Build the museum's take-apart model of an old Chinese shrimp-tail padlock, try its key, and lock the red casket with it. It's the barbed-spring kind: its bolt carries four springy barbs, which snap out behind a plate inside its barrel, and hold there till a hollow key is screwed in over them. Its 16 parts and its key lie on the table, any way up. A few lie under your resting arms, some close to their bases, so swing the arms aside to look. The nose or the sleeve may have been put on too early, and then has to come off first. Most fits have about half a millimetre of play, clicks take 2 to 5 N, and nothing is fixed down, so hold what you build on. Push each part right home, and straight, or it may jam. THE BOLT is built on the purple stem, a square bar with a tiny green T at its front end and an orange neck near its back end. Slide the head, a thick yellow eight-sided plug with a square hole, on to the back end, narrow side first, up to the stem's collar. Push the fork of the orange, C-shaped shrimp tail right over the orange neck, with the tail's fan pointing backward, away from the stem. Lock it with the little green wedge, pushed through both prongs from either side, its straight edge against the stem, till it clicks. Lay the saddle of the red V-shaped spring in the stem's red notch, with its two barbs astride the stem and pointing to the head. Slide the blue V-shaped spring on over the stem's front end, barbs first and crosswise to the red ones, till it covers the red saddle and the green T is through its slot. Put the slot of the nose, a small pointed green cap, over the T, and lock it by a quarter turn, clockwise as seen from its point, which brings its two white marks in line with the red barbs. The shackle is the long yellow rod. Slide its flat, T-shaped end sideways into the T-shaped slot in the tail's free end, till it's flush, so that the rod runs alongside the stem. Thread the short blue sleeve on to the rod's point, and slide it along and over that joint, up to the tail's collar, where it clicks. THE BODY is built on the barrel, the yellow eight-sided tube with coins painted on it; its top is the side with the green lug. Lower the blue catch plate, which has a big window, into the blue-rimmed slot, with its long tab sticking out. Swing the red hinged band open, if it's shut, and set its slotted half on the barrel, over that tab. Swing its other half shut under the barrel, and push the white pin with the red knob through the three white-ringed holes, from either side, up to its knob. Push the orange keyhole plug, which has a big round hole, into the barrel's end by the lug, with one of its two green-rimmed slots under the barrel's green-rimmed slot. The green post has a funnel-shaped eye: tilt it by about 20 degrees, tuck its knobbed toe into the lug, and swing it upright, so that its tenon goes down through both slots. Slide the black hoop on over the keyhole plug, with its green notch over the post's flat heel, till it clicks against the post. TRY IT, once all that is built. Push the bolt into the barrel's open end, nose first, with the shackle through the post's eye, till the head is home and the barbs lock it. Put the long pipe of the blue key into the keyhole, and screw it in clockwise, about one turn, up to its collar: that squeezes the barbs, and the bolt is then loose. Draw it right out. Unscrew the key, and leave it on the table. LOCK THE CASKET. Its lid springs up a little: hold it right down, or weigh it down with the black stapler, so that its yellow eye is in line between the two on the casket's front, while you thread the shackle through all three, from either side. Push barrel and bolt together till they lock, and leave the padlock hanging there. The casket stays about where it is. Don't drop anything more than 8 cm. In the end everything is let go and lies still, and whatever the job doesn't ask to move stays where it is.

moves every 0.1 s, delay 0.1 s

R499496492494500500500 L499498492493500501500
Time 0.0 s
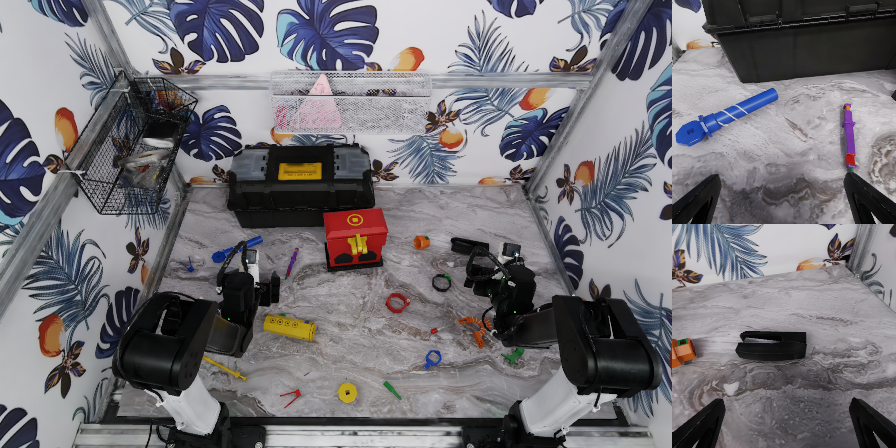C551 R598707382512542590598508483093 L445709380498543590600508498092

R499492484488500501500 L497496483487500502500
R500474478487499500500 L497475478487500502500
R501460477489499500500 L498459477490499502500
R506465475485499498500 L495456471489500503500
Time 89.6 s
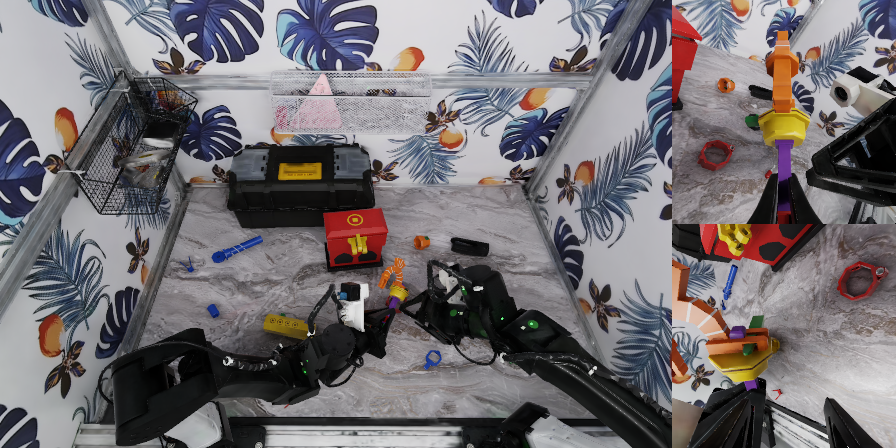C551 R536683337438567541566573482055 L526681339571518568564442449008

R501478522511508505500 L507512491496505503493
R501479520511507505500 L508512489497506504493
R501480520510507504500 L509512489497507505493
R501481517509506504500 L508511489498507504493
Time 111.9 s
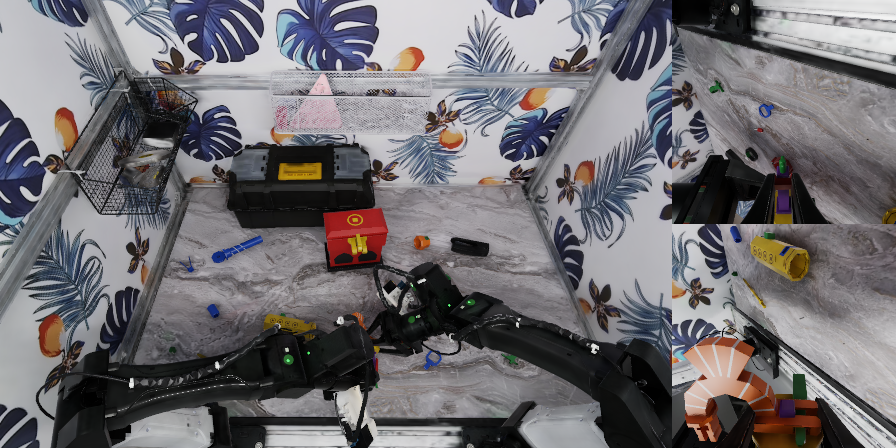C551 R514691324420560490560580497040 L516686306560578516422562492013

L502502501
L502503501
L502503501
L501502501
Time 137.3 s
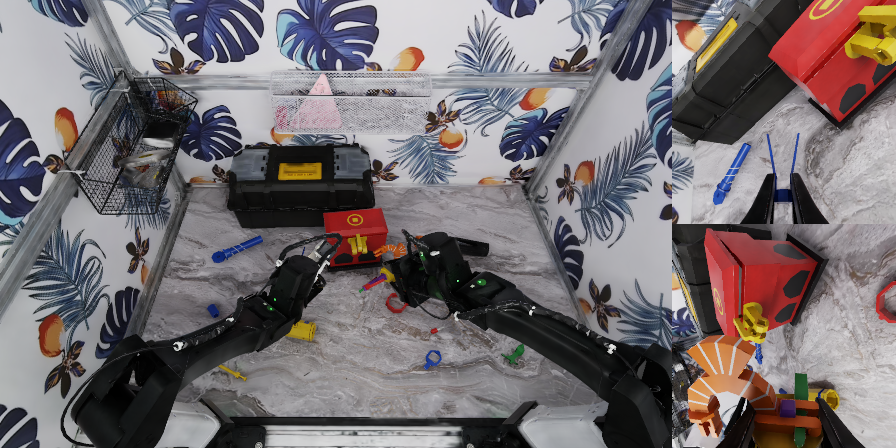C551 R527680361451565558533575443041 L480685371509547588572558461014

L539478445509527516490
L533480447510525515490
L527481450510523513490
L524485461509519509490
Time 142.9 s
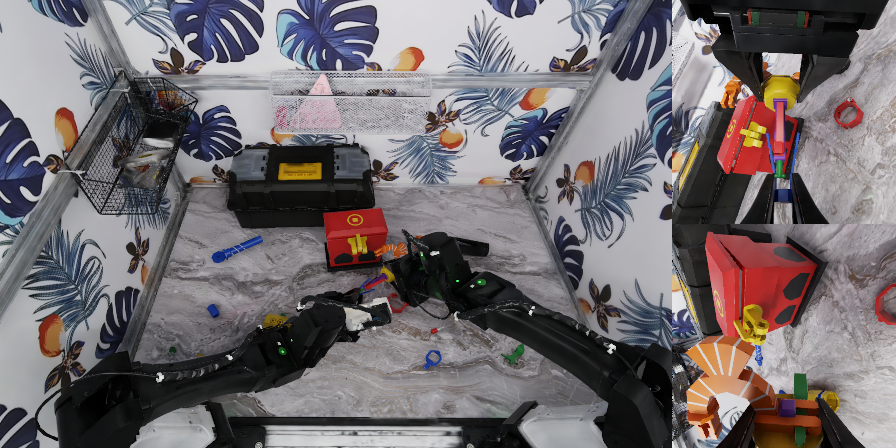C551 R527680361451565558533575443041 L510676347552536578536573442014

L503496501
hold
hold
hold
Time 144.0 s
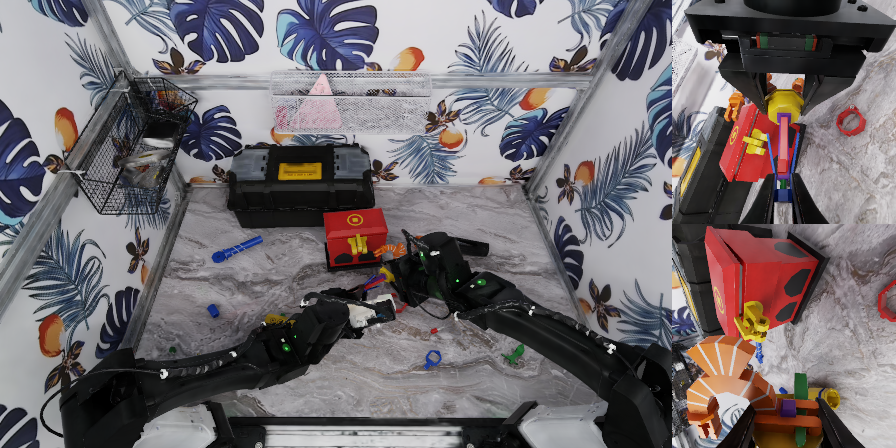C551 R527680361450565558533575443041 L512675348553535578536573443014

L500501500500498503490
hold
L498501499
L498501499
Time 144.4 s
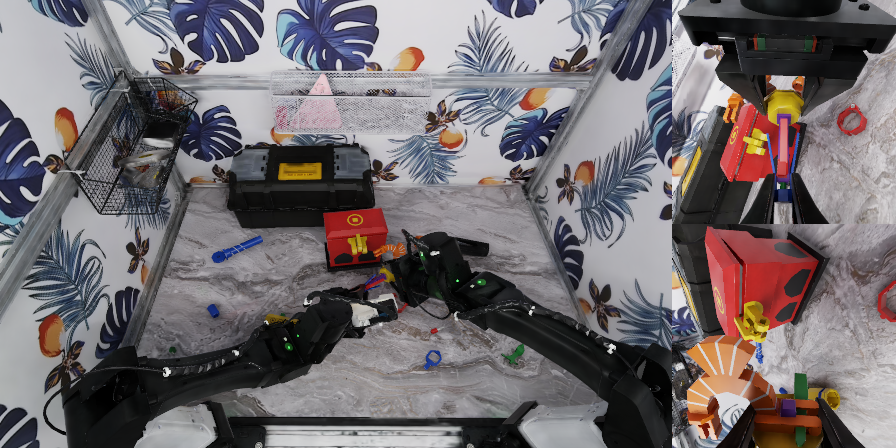C551 R527680361450565558533575443041 L512675348552535578536574443014

L498501499
L498501499
hold
hold
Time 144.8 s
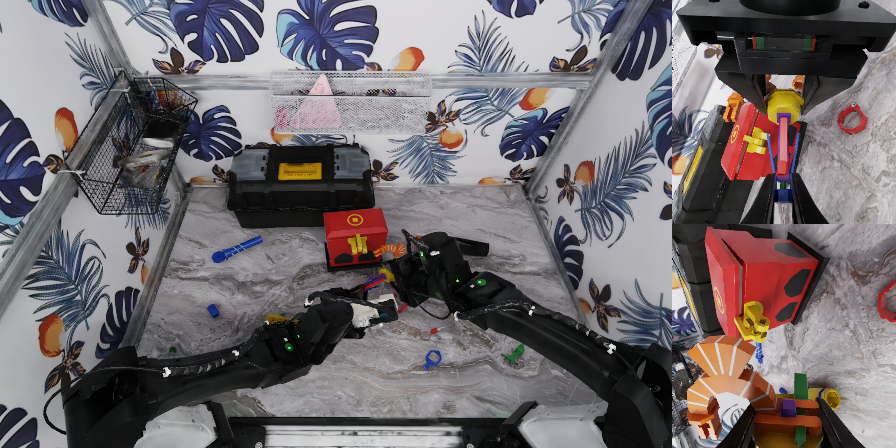C551 R527680361450565558533575443041 L512675348551536578535574443014

hold
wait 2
L502500501
L505500503500500501490
L505500503
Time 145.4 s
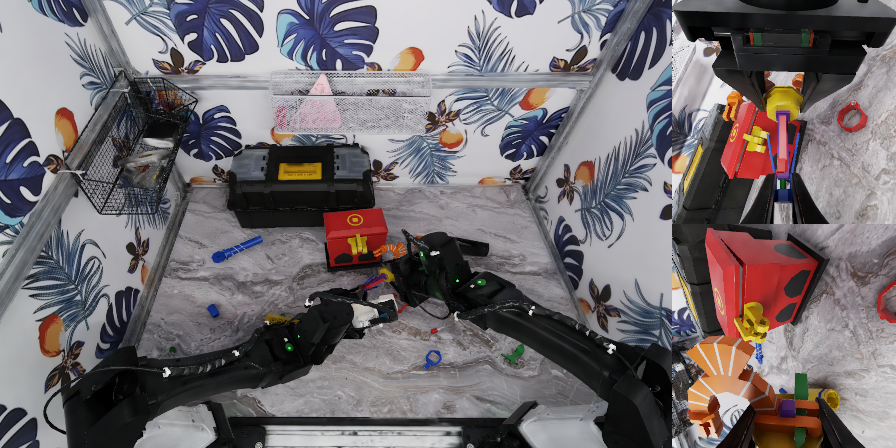C551 R527680361451565558533575443041 L512675348550536579535575443014

L505501504
L504501503
L505501504
L505501505
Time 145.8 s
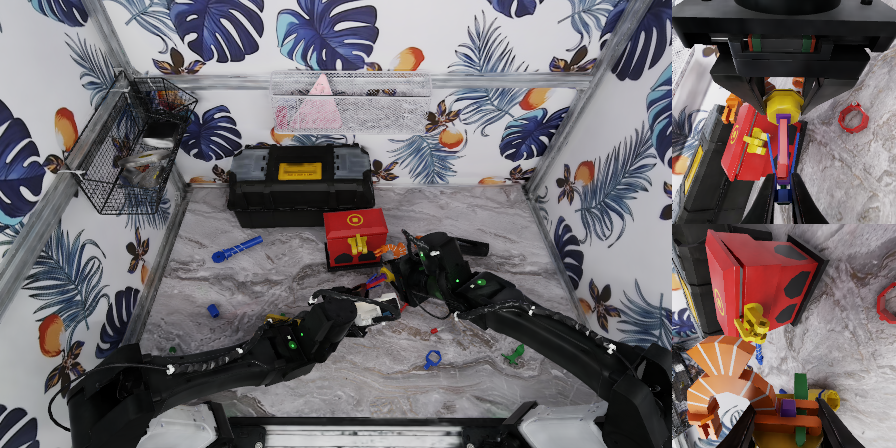C551 R527680361451565558533575443041 L513675349549537579534575443014

L504500504
L503500503
L502500502
L502500502
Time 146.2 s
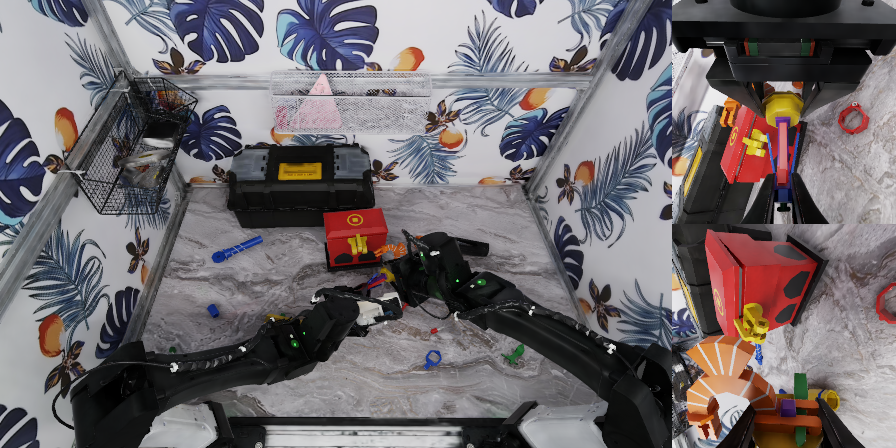C551 R527680361451565558533575443041 L514675349549537579534575443014

L502500502
L503500501
L503499501
L502498501
hold
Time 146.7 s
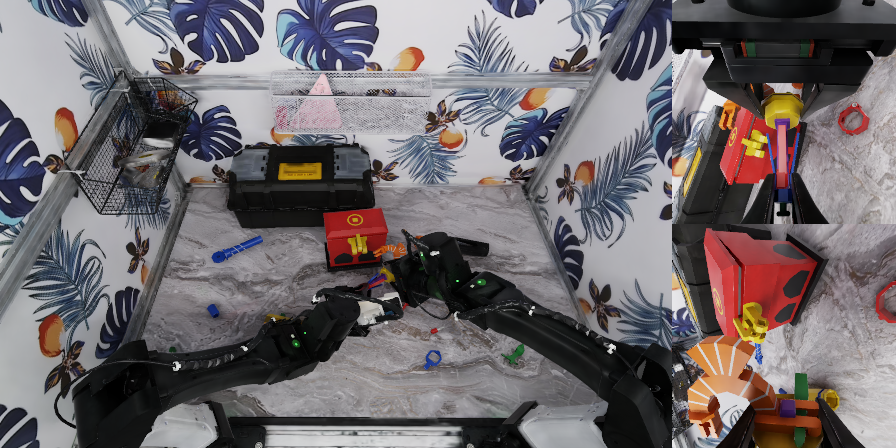C551 R527680361451565558533575443041 L514676350549537579534575443014

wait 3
L501499501
L502499501
L502499502
L502499501
L502499501
L502499500
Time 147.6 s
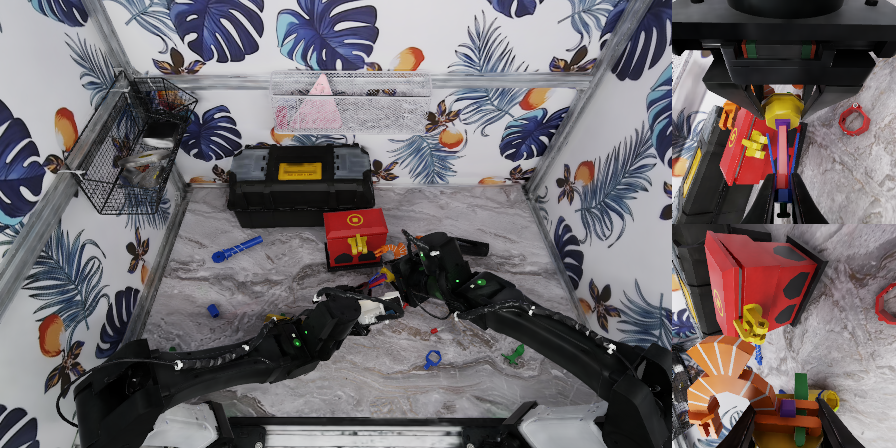C551 R527680361452565558533575443041 L514676350549537579534575443014

L502499500
L501498500
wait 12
R500500500 L500499500500500500514
L499500500500500500513
L500500500500500500510
R503500502 L496506500
R504500503501503498490 L493511500499498504500
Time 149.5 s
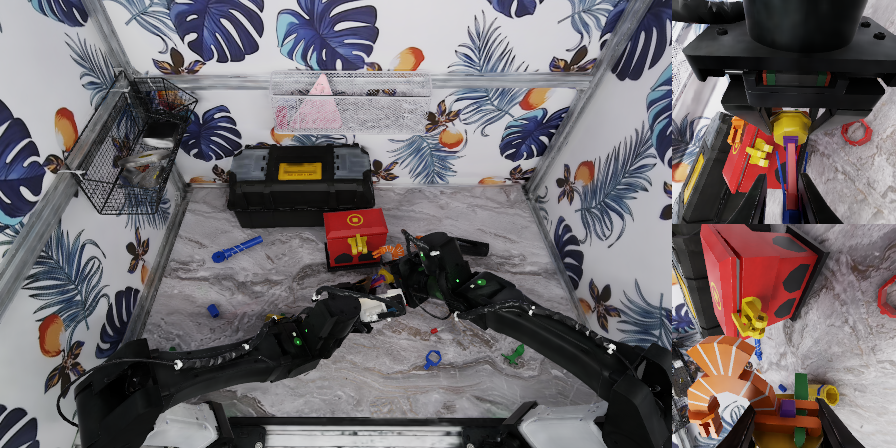C551 R526680360449565556533575443041 L516673350552534578536574444025

R504500503501503498490 L492512499498498505500
R504500503501503498490 L492512499498498505500
R503500503 L493512499498498505500
R502500502 L494511499498499504500
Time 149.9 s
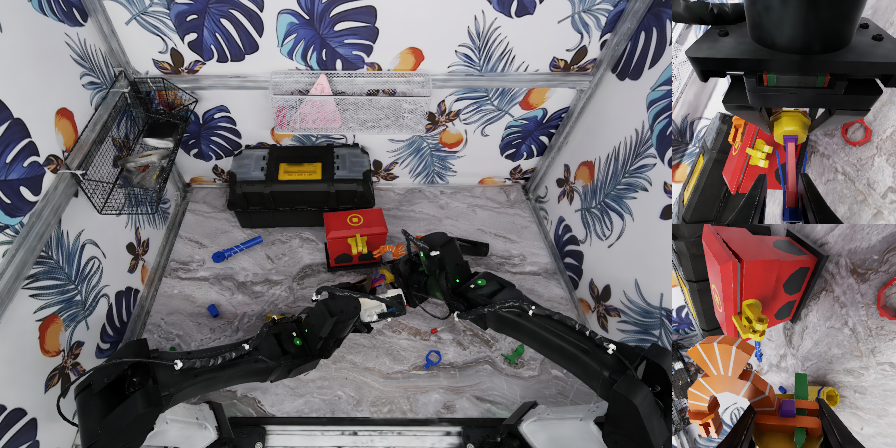C551 R527680361450565557533575443041 L516673350552534578536574444025

L494510499499499503500
L495508500499499503500
L496506500
L498502500
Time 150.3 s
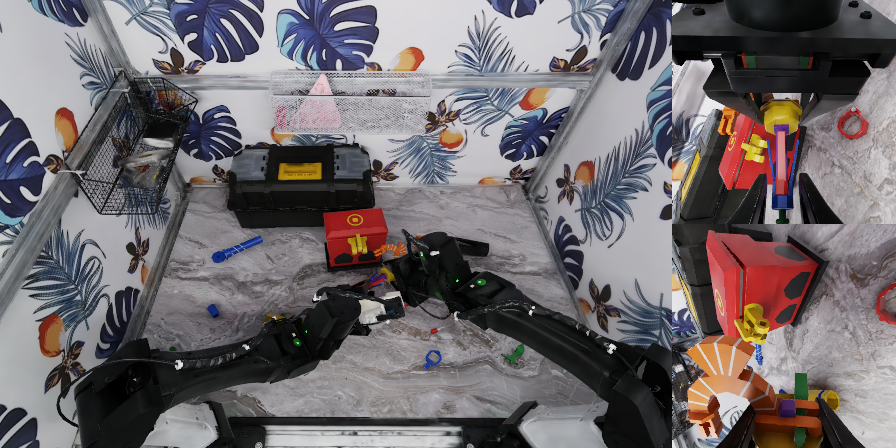C551 R527680361452565558533575443041 L515675350551537578534575443025

hold
hold
hold
hold
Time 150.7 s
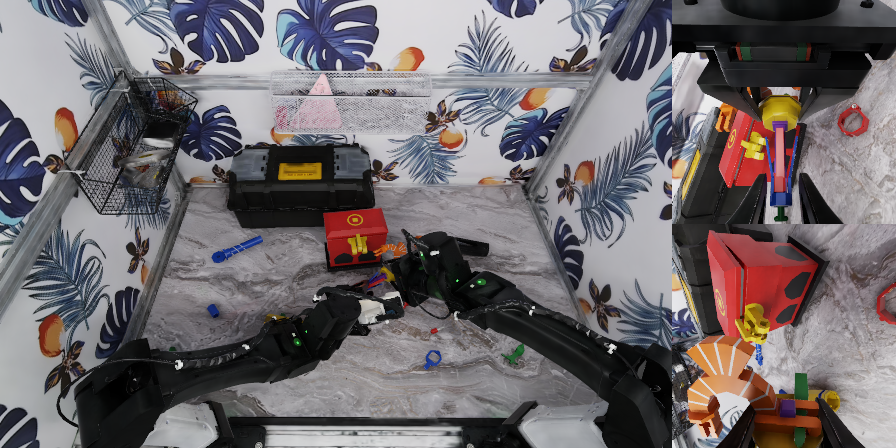C551 R527680361452565558533575443041 L515676350550537578533575443025

R504516486484496501490 L487499485498499502500
R508530472469492502490 L474499471496499504500
R513534467459493505490 L458503486493493504500
R519534467455496507490 L450507508490487503500
R517525468457499510490 L441522530486481504500
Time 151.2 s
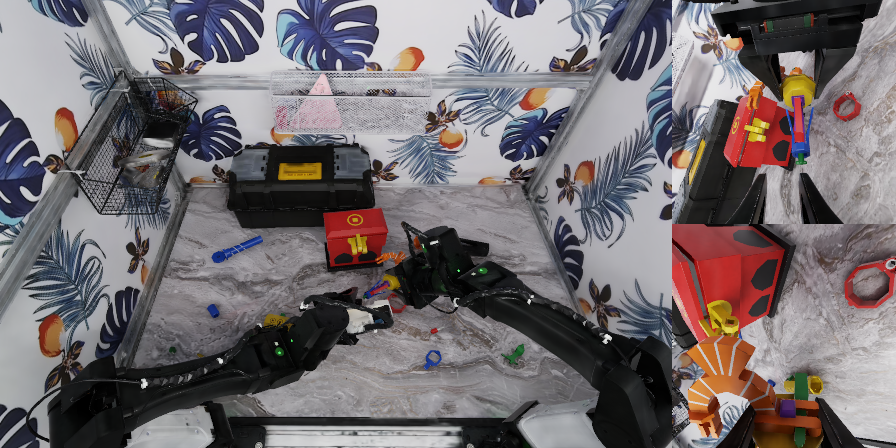C551 R530685358449576540534561429040 L506674346547540579534575443025

R514516469460500512490 L436532535483479505500
R511508476467502511490 L437531528482480503500
R511503484473503510490 L438530522481481500500
R506501487481502508490 L438528515481481498500
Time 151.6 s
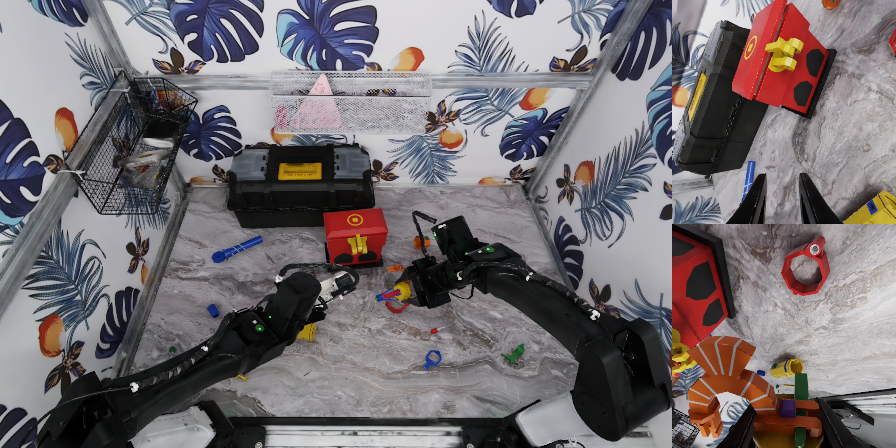C551 R535690354443580516528538412040 L483681359521553582545570444025

R503501488487501506490 L437527511481480496500
R500502487490500504490 L437526503481479494500
R500502489492500503490 L437525499481478492500
R501502491493501503490 L437524492480477490500
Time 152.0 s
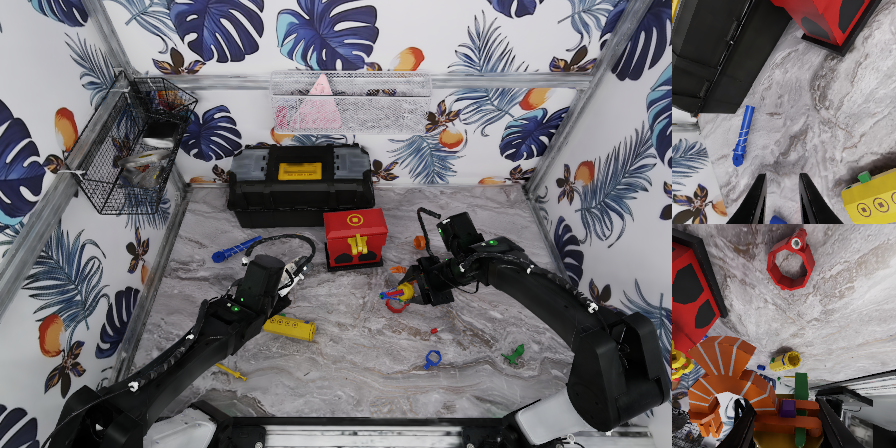C551 R536689352440579510526531409040 L458689364500566575560560447025

R501502492494501503490 L438523486481476489500
R501503494495501502490 L441521479481475486500
R501503495496500501490 L443519474482474484500
R501504496 L447518466483472482500
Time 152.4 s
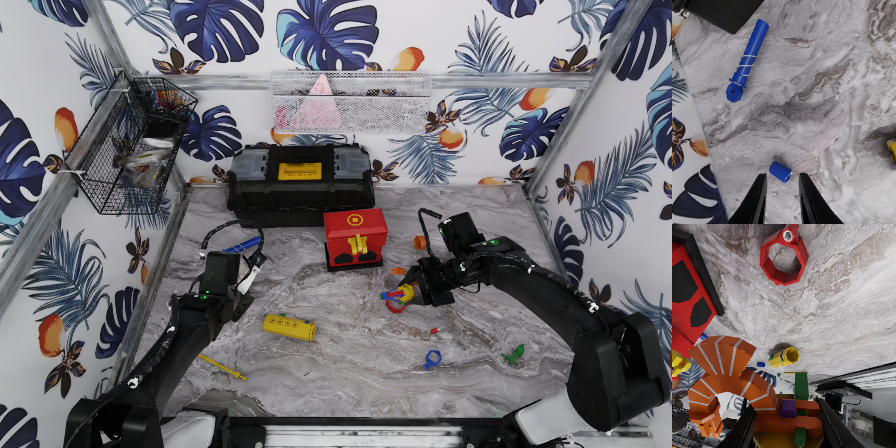C551 R536689351438578508525529407040 L433697359484579559579546459025

R501504497 L451517460484471480500
R501503498 L458515453485469477500
R501502499 L462513449487466475500
R501502499 L466508453492466476500
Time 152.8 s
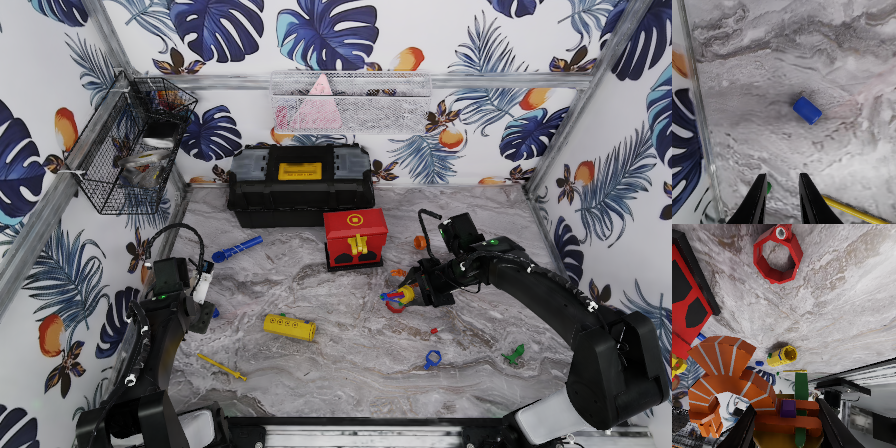C551 R536689351438578506525527407040 L412703346480590538595527487025

R501502499 L468505458497466477500
R501502499 L480517470498474481500
L491530481497481484500
L503527493498491488500
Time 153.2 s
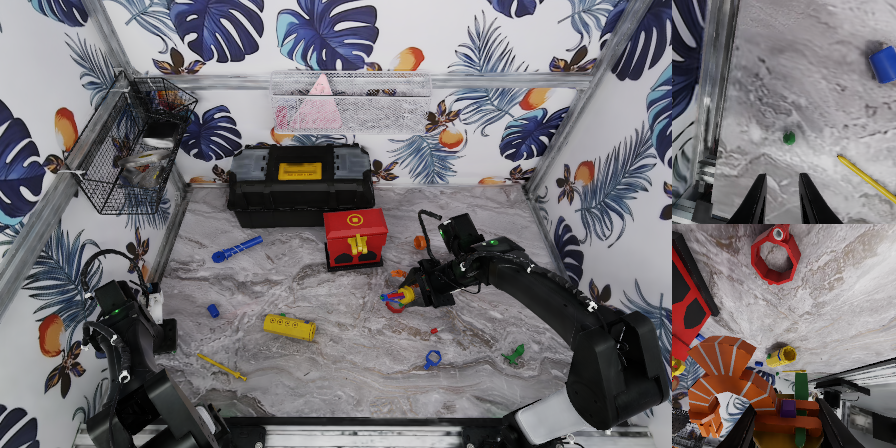C551 R536689350438578506525526407040 L398707331483595526597511522025

L507517499500496492500
L504503504503498496500
L502499506503499497500
L504499504502499497500
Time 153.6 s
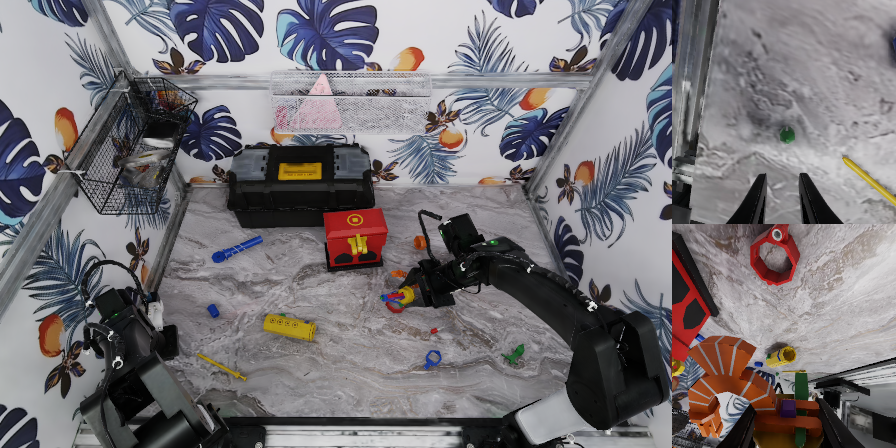C551 R536690350438578506525526407041 L399713330488597522596506526025

L504500503502499496500
L504500503502499497500
L503500502
L502500501
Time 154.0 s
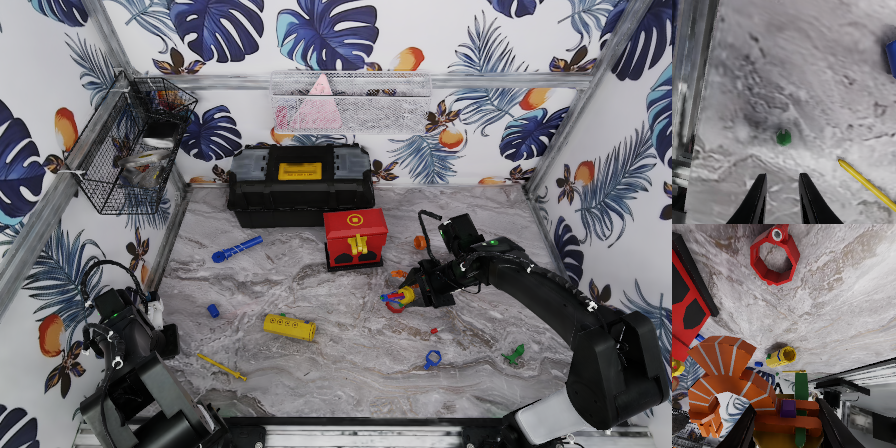C551 R536690350438578506525526407041 L399713330490597524596504527025

hold
hold
hold
L499507502500498499500
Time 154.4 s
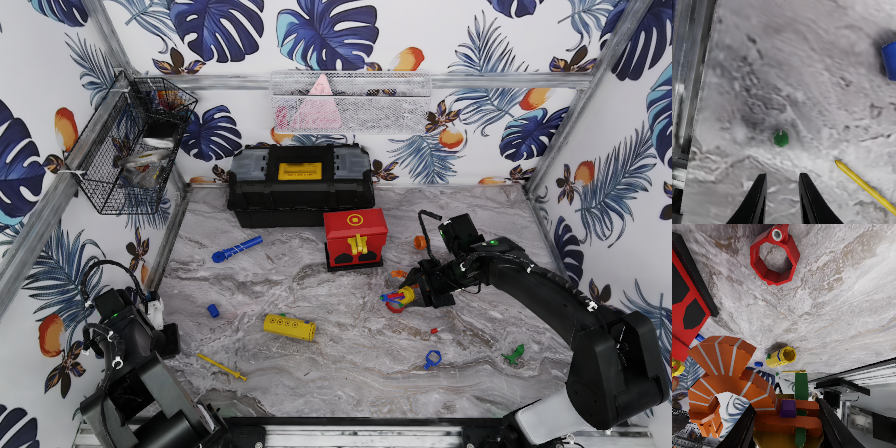C551 R536690350438578506525526407041 L400713331490596525596503527025

L498513504500496499500
L497518505501495498500
L497519505502495499500
L497515506502496500500
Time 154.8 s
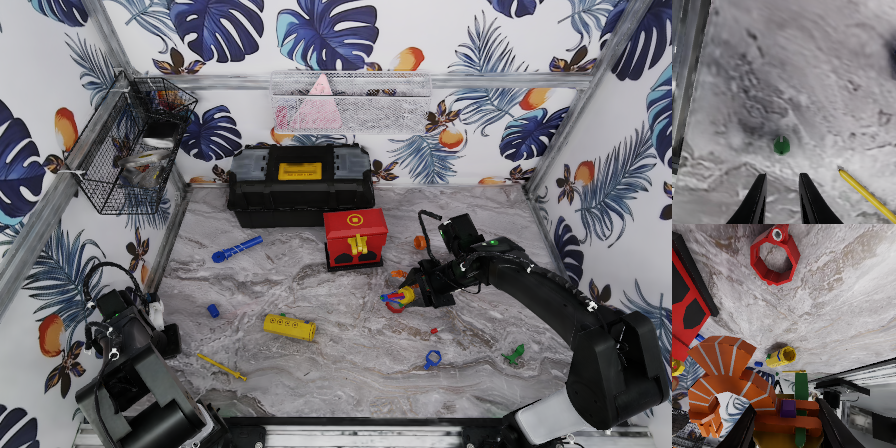C551 R536690350438578506525526407041 L399716331492597524595501531025

L496511506502497501500
L496509506
L498509504
L499510503
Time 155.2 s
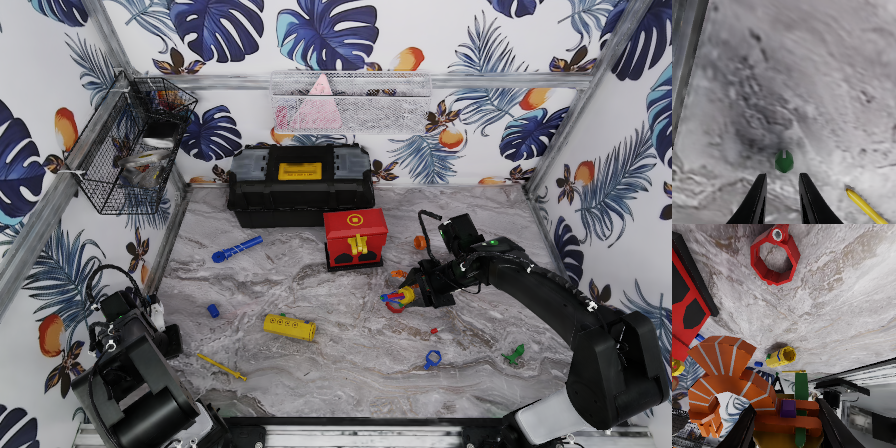C551 R536690350438578506525526407041 L398720332491597524594500534025

L499511503
L499511503
L500508502
L500504501
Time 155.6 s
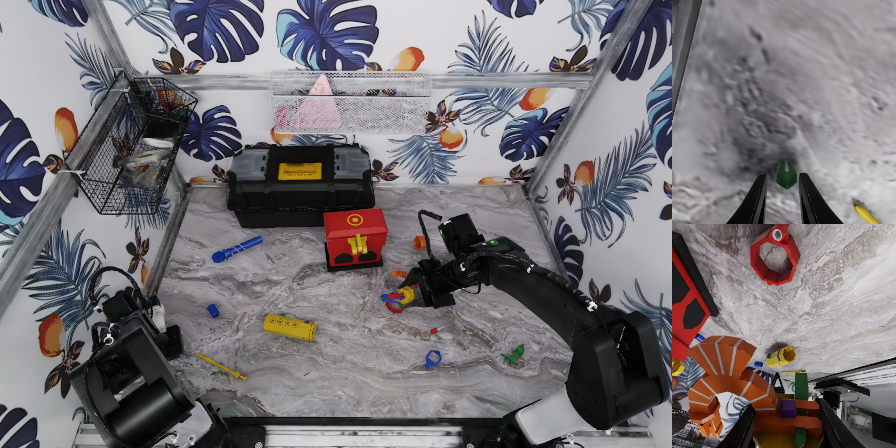C551 R536690350438578506525526407041 L398723333491597525594500535025

L500502501
L501502500
L502502500
L502502500
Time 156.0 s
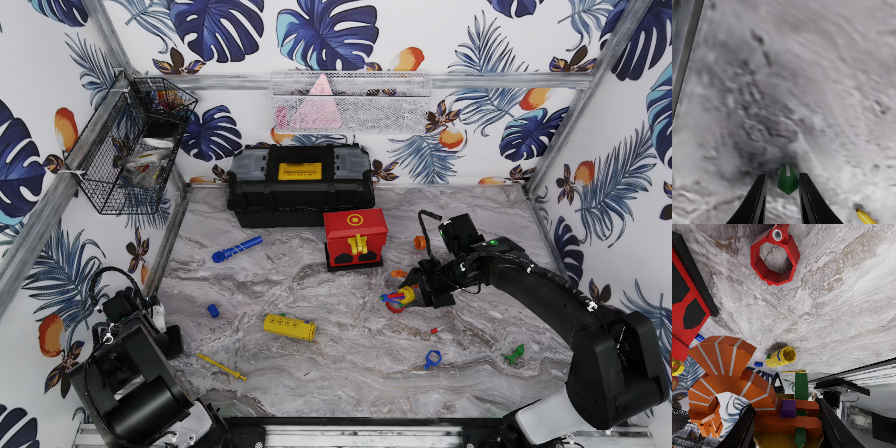C551 R536690350438578506525526407041 L398723334491596525594500535025

L502502499
hold
hold
hold
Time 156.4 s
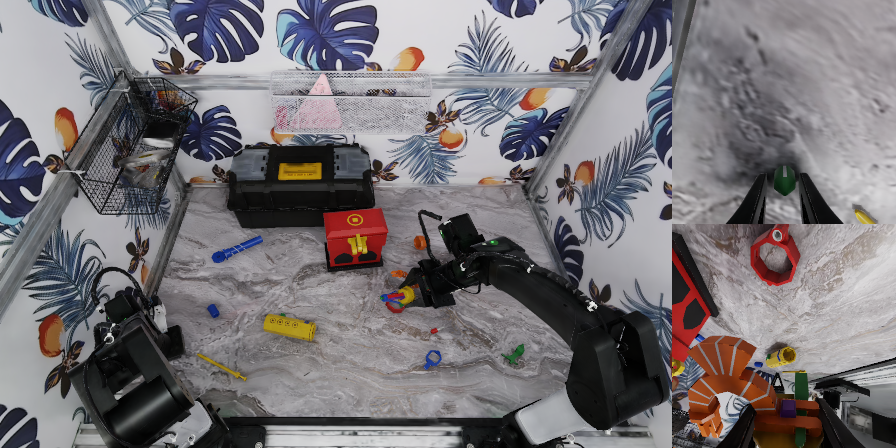C551 R536690350438578506525526407041 L398724333491596525594500534025

hold
hold
L499500500500500500475
L499500500500500500475
L499500500500500500487
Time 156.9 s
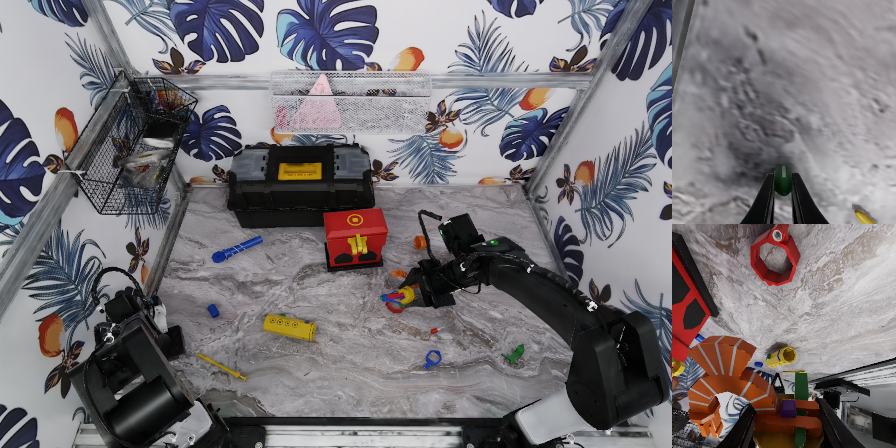C551 R536690350438578506525526407041 L398724333491596525594500534014

L499500500500500500487
L499500500500500500487
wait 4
L500481503501497500490
L501462506501493500490
L513453529507495502490
L526453551513497505490
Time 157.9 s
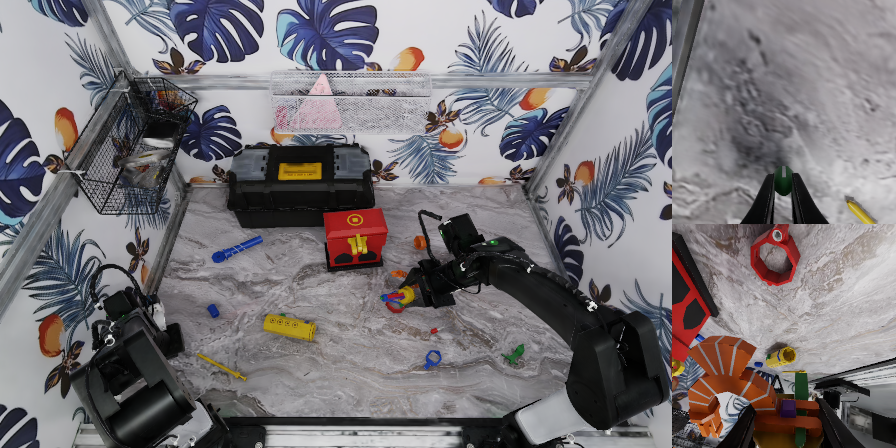C551 R536690350438578506525526407041 L398719335490596526593500536014

L546465556515499502490
L554471553516498499490
L556468551519496497490
L557462551522496496490
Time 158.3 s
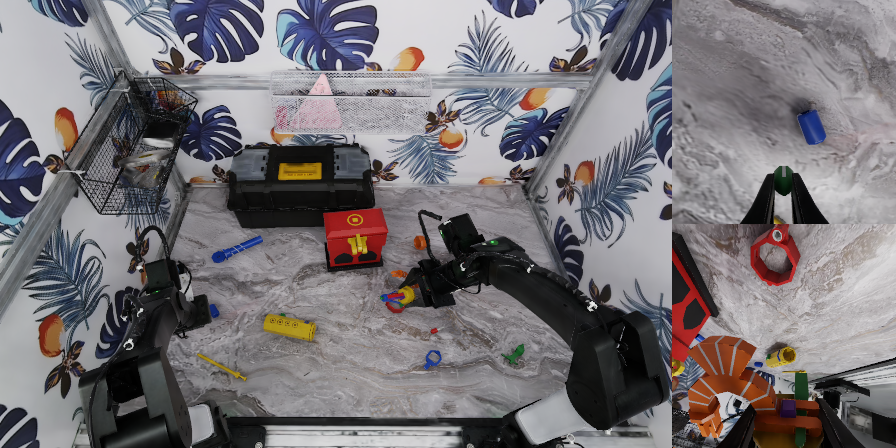C551 R536690350438578506525526407041 L416711351492593537596497528014

L561459546523496493490
L564457542523496490490
L568456534522496487490
L571455528521497484490
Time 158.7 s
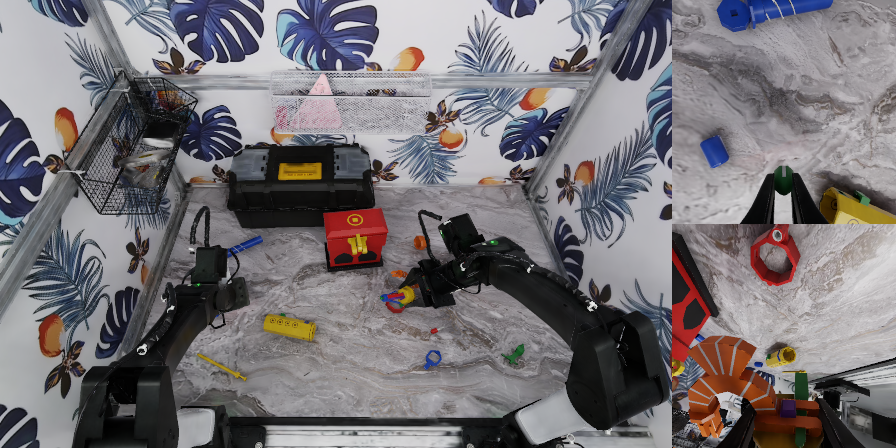C551 R536690350438578506525526407041 L439704362501586551597486522014

L573453520520497482490
L574452514519498480490
L574450506517499477490
L573449500516499475490
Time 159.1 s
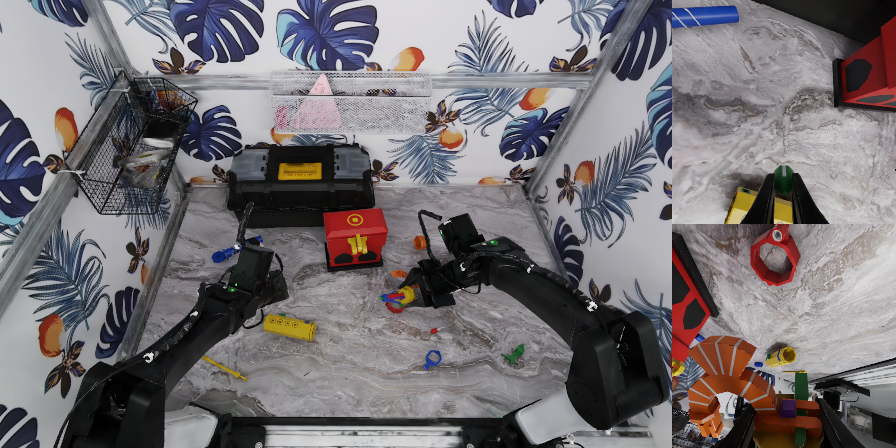C551 R536690350438578506525526407041 L464696363517578561594469513014

L572448492513499474490
L573447487511500472490
L570447480509501471490
L567447475507502471490
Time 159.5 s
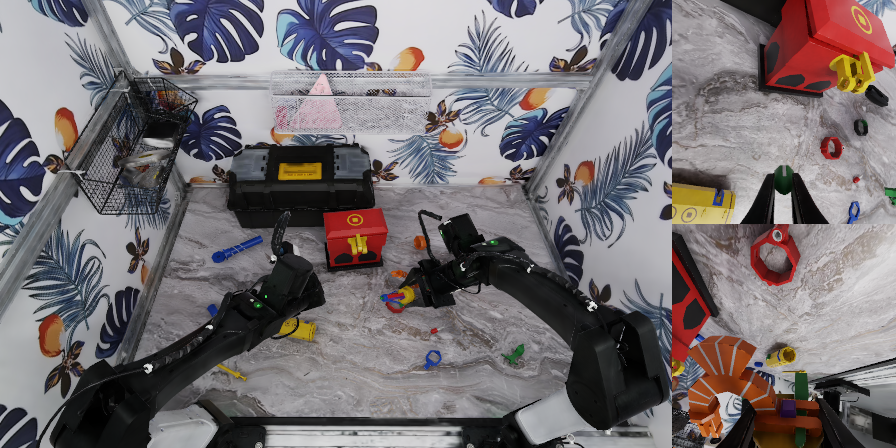C551 R536690350438578506525526407041 L489688357537568563586450504014

L560447472505502472490
L555447472504502472490
L547457478503502477490
L542468483503502482490
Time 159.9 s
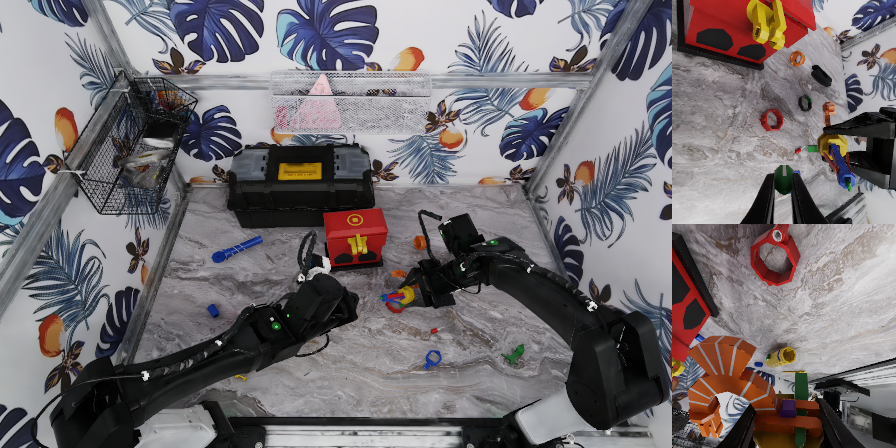C551 R536690350438578506525526407041 L509680344556559559574432498014

L528475495503500487490
L516479502503498490490
L507479507504497492490
L505478507504497493490
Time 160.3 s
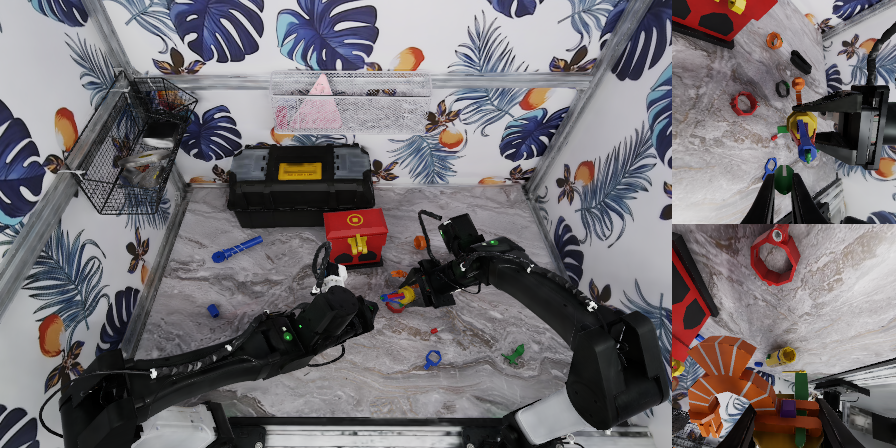C551 R536690350438578506525526407041 L517678339562555556568427496014

L504479507504497494490
L503480506504498494490
L503483505504498495490
L502488503503499496490
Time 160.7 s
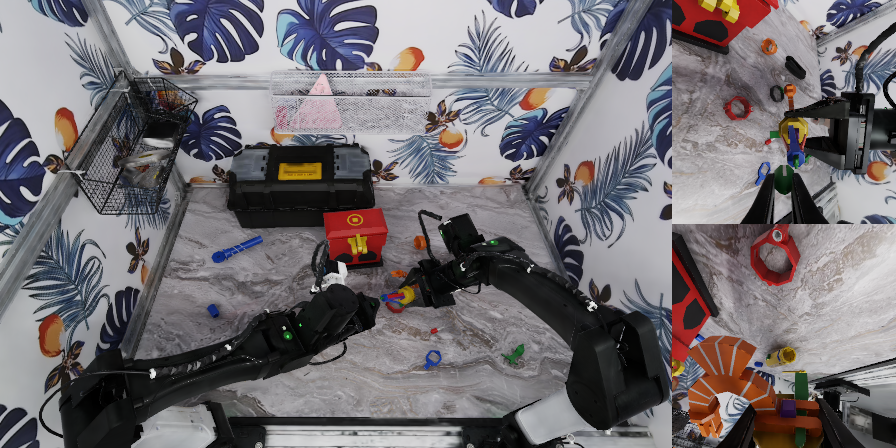C551 R536690350438578506525526407041 L518676341563552558566425496014

L501491502
L500494501
L500496500
L499498499
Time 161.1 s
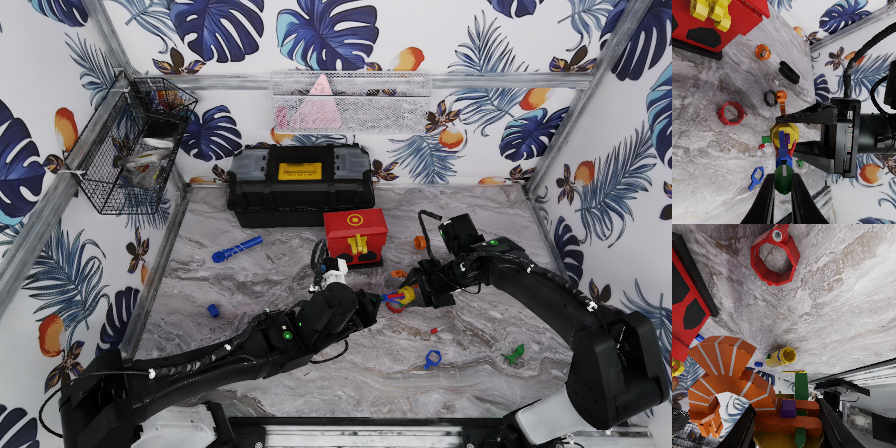C551 R536690350438578506525526407041 L518673341564549560564423495014

hold
hold
L500502499
L500502499
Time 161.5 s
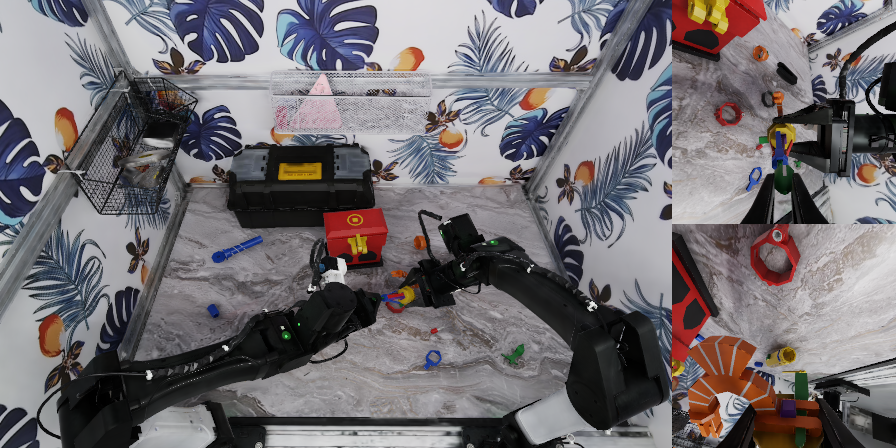C551 R536690350438578506525526407041 L518672341564548560563423494014

L500502499
L500502499
L500502499
L500502500
L500502500
L500502499
L500502499
L500502500
L499502500
L500503500498500500490
L502505500497500499490
L502506500495500498490
L503508501494499497490
L502508502495499498490
L502507502496499499490
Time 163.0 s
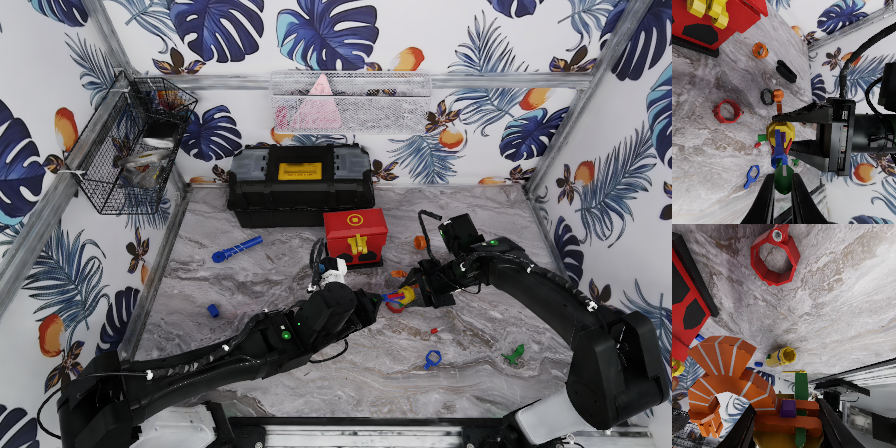C551 R536690350438578506525526407041 L518673341565548559562421497014

L502505502
L501504501
L501504502
L501503502
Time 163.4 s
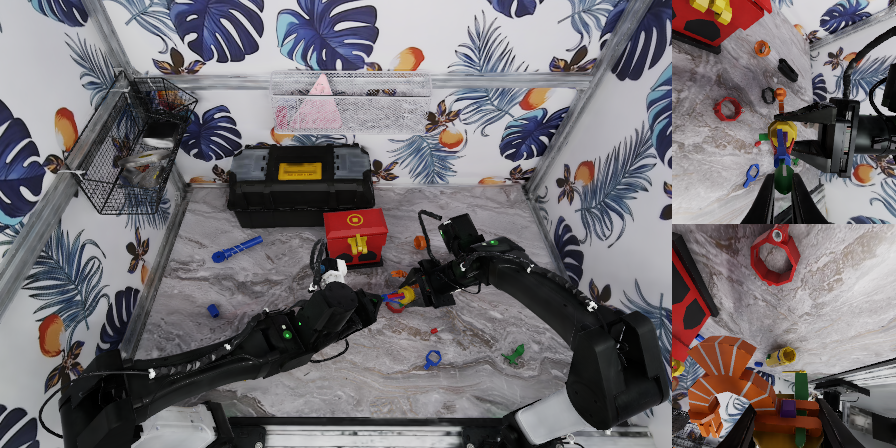C551 R536690350438578506525526407041 L519674341565549558561421498014

L501503502
hold
hold
L501498500
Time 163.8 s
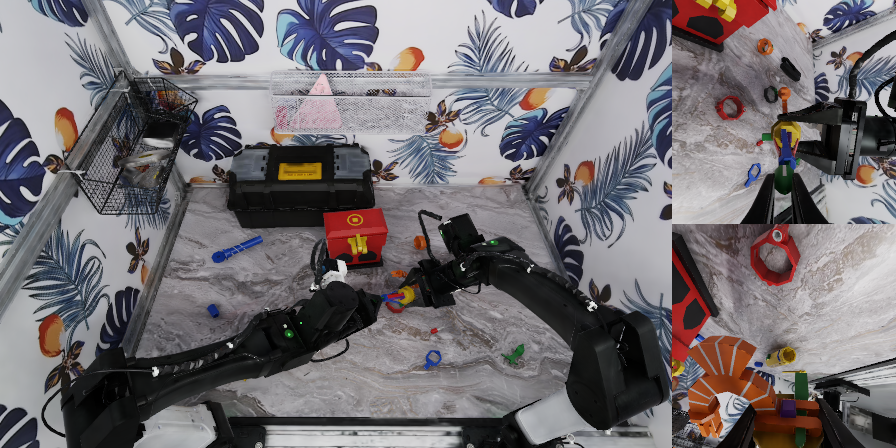C551 R536690350438578506525526407041 L519675341564550558562421500014

L501498500
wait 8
L501500500
L501501500
L502501501
L502502501
L502502501
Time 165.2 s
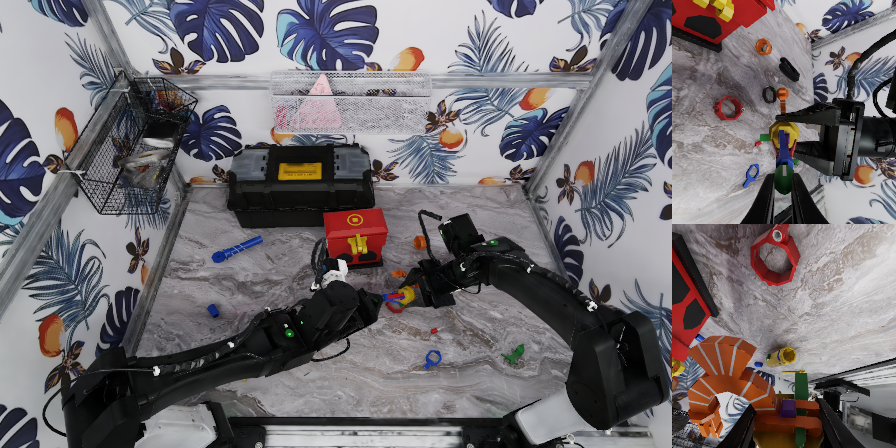C551 R536690350438578506525526407041 L519675342565550558561421500014

L502501501
hold
hold
hold
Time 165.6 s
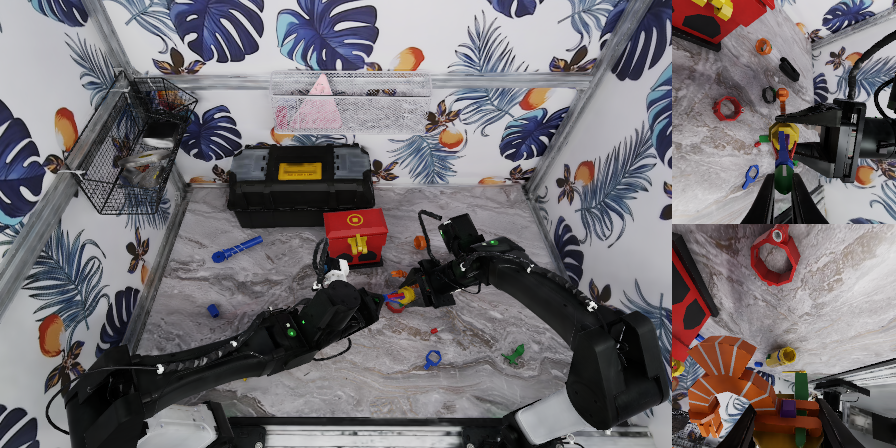C551 R536690350438578506525526407041 L520675342565550558561421500014

hold
L501501501
L502502501501500500490
L503502501
L503502501
L503502500
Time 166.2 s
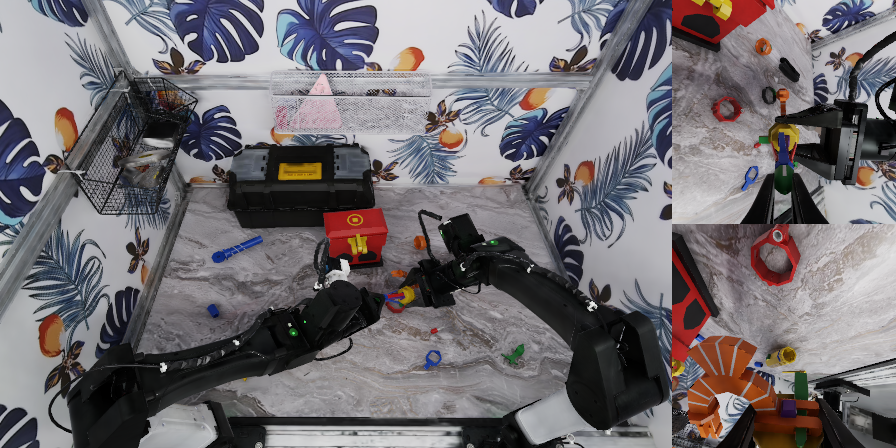C551 R536690350438578506525526407041 L520675342565549558561421500014

L503502500500501500490
L502501500
hold
hold
